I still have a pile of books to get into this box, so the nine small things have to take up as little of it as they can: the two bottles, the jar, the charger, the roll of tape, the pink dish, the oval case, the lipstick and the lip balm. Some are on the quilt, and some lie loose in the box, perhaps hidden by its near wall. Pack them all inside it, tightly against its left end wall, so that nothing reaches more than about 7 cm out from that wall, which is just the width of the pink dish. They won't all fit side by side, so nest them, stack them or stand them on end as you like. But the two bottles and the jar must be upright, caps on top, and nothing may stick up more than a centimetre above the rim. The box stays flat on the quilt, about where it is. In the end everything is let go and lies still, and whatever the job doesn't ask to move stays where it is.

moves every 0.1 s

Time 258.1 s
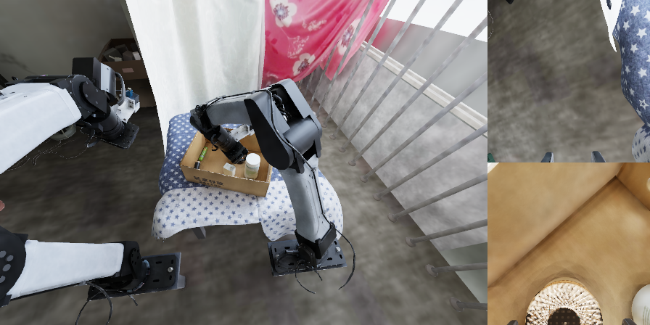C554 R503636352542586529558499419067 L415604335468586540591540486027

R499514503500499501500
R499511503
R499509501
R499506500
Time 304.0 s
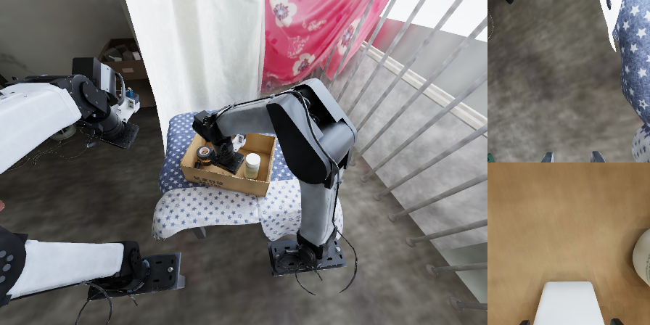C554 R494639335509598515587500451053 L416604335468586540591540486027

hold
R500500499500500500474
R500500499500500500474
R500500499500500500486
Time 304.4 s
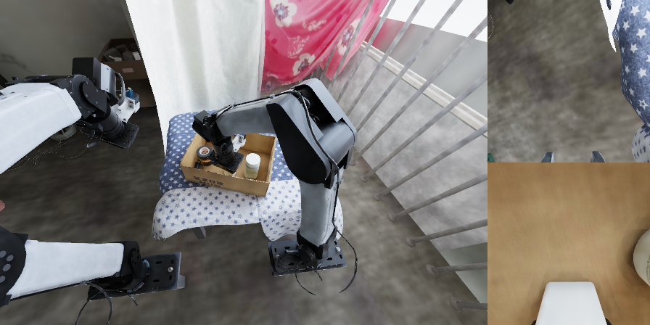C554 R494639335509598515587500451039 L416604335468586540591540486027

R500500499500500500489
R500500499500500500489
R500500500500500500489
R500499500
hold
R497494500500499501490
R493490501501497502490
R491484502501497502490
R489478502501496502490
R479479504501491503490
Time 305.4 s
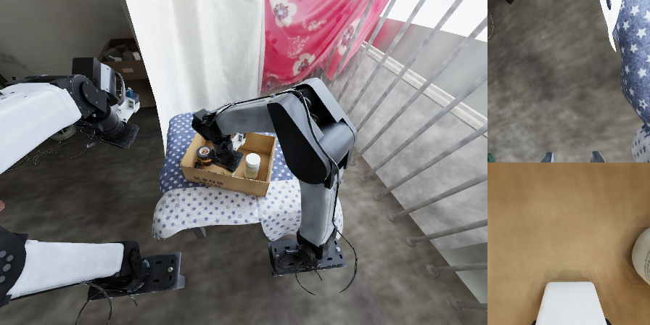C554 R494638335509598515587500452039 L416604335468586540591540486027

R468483503502485504490
R459485501501481504490
R453487498500479504490
R451486497500481504490
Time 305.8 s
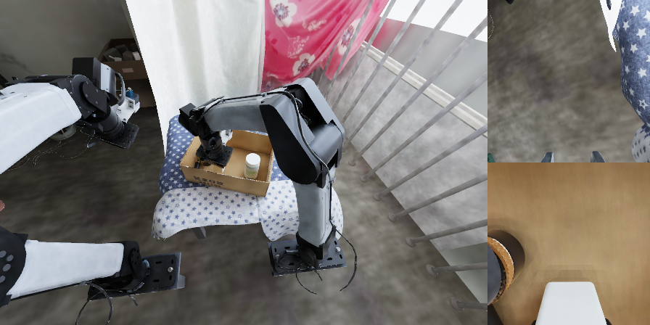C554 R483634337503598519594504466039 L416604335468586540591540486027

R455485495500483504490
R464487494499487503490
R473496499498492502490
R480503504498495501490
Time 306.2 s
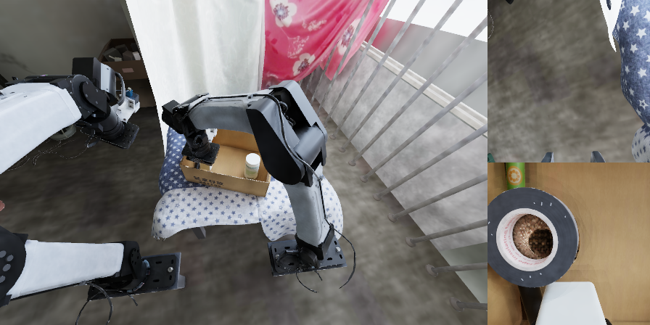C554 R473632337499598519597506476039 L416604335468586540591540486027

R485506505498497501490
R490506503498498502490
R494504502499498502490
R494502502500499503490
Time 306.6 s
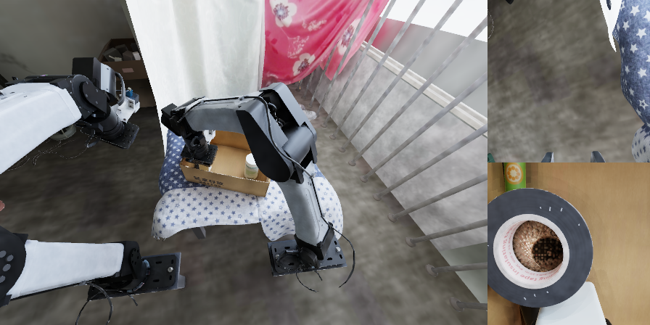C554 R472635338500598518597504477039 L416604335468586540591540486027

R495504502500499503490
R497507501
R499509501
R499508503
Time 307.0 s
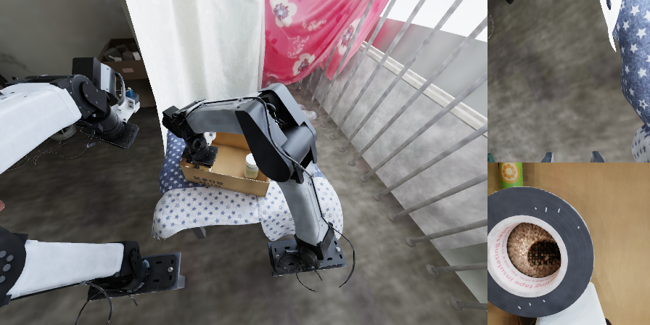C554 R472637338500598518597504477039 L416604335468586540591540486027

R497505503
R496502503
R496502501
R496502500
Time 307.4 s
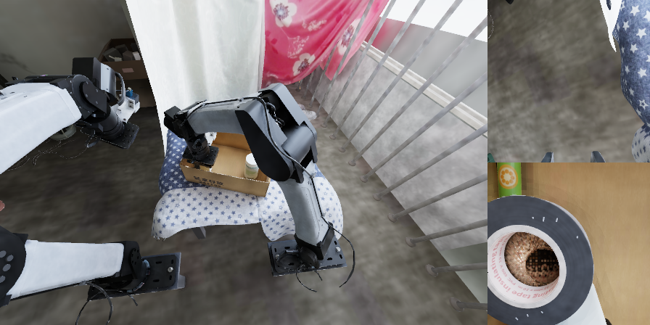C554 R472638339500598519597505476039 L416604335468586540591540486027

R497502500
R497501500
R497501500
R498501500
